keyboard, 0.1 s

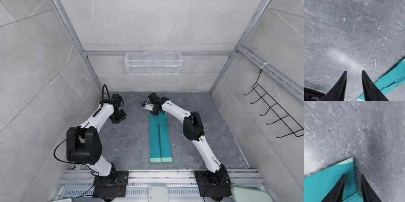R 16 756 514, -20 92 34, 29 -28 91, 34. L -227 688 383, -1 99 14, 79 -8 61, 33. Camera 799, 0 77 64, 100 0 0

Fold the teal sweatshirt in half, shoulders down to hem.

R> f3 s1
